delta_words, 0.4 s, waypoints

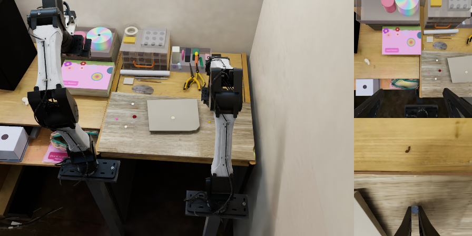R 152 1043 845, 0 100 -1, 100 0 -7, 13. L -344 741 833, 2 89 45, 100 1 -7, 95. Camera 1056, 0 80 60, 100 0 0

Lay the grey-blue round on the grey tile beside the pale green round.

R left 10 up 38 near 5 tipnear 1 close 7 L right 0
